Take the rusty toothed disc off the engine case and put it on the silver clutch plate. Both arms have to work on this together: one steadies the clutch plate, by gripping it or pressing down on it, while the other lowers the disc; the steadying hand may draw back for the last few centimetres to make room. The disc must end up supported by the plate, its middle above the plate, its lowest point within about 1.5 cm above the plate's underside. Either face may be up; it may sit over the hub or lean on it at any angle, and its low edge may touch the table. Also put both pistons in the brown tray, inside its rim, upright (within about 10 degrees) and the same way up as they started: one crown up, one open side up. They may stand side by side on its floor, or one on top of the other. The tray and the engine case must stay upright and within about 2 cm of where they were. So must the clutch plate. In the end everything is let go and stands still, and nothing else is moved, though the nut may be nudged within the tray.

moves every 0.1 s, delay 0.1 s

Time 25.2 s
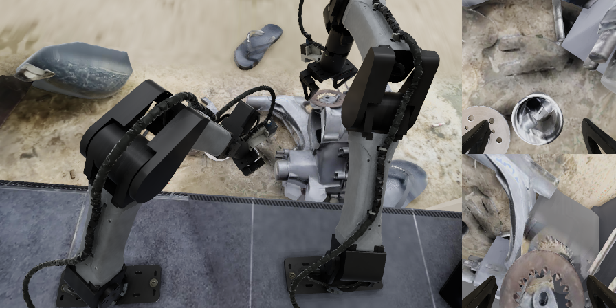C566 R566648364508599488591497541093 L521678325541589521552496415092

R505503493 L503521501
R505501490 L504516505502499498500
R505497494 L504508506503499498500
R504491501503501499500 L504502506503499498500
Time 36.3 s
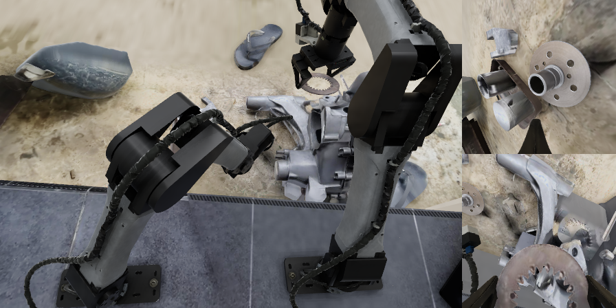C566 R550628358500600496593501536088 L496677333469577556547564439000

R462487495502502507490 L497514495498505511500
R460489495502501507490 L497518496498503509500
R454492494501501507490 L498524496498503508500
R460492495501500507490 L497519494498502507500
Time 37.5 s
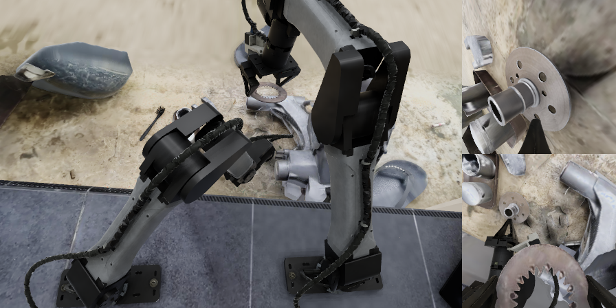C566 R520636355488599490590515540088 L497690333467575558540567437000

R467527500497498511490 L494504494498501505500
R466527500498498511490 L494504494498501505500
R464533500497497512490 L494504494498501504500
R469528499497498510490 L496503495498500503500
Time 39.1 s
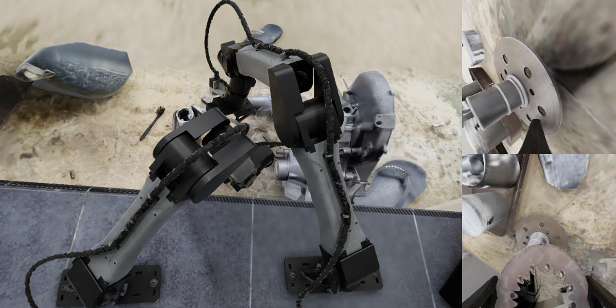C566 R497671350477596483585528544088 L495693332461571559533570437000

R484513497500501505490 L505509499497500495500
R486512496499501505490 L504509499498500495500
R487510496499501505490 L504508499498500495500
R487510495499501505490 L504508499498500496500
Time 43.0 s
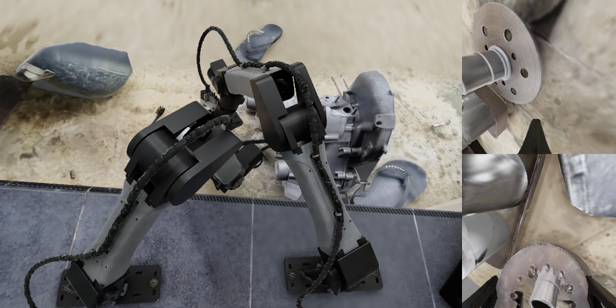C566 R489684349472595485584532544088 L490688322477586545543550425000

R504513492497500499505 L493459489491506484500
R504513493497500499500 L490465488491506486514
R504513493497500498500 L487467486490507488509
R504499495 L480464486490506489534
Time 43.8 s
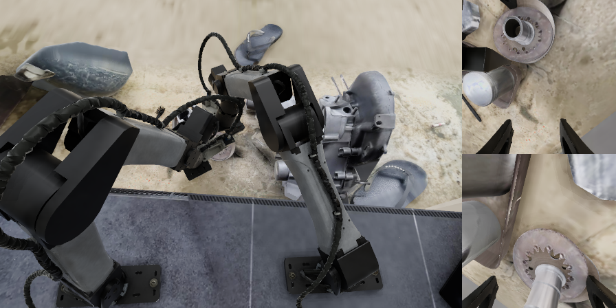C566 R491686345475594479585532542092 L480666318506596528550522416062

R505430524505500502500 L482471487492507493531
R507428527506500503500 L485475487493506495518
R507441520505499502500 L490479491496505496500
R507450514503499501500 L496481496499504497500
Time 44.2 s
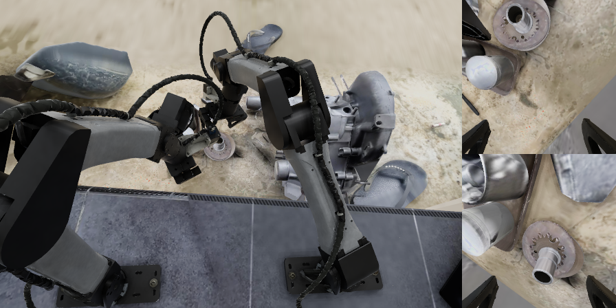C566 R492673352473595482585532542092 L474662315512597519549511413093

R506457508 L500483500501503498500
R506458509 L501484502503503499500
R505461508502498501500 L500484504504502499500
R505465508 L500484504504501499500
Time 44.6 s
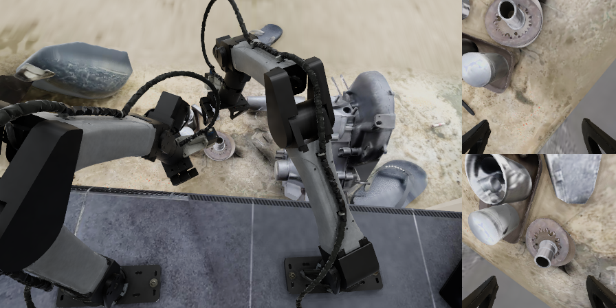C566 R493666354473595481585532542092 L474661314514598517547509412093

R506469507 L500486504503501499500
R505472505 L500491503
R505475505 L499497501
R505477505
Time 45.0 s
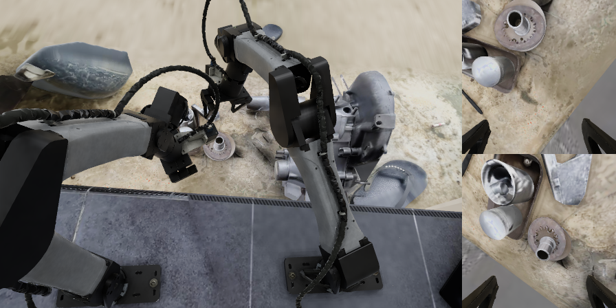C566 R494661355473595482585532542092 L474657315515597520546511412093

R505479505
R504484503
R504490500
R504492499
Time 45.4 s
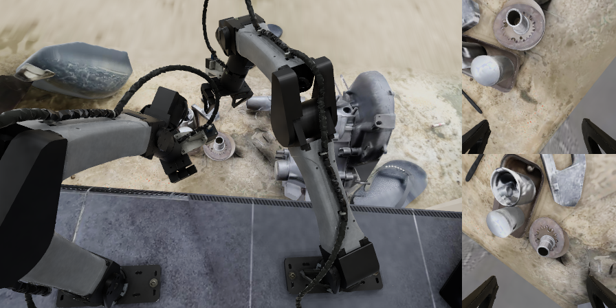C566 R494658356472595483584532543092 L474657314515597519546510412093

R503493500
R503493501
R502493502
R502494503
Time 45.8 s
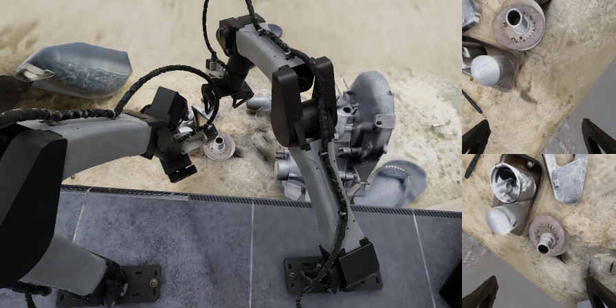C566 R495657356473595482584532543092 L474657315515597519546510412093

R501496502
hold
hold
hold
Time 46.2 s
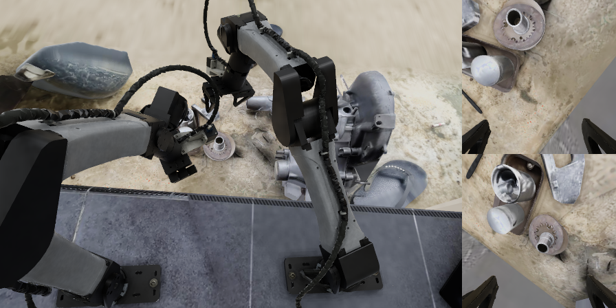C566 R495656356473595482584533543092 L474657315515597519546510412093

hold
hold
hold
hold
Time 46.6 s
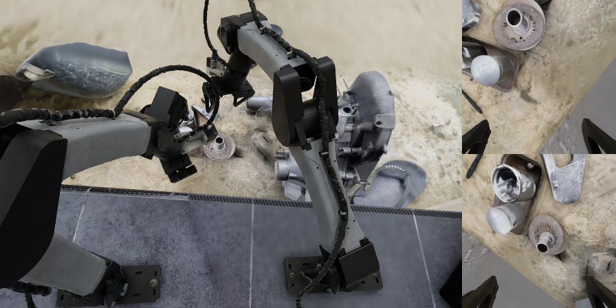C566 R495656356473595482584533543092 L474657315515597519546510412093

hold
hold
hold
hold
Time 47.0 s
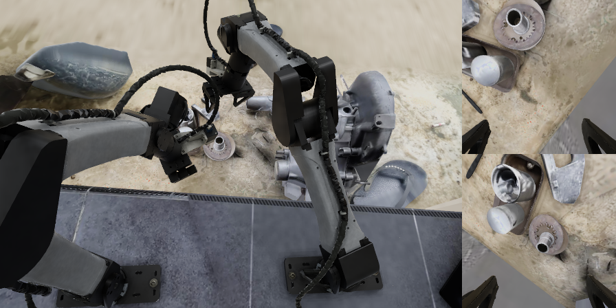C566 R495656356473595482584533543092 L474657315515597519546510412093

hold
hold
hold
hold
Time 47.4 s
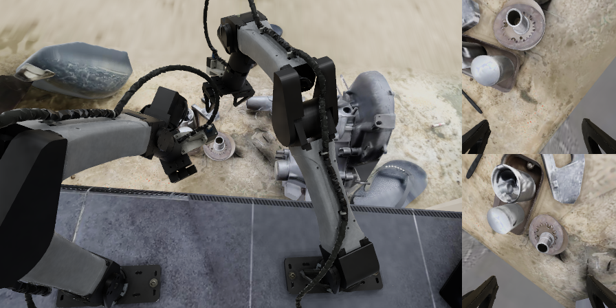C566 R495656356473595482584533543092 L474657315515597519546510412093

done
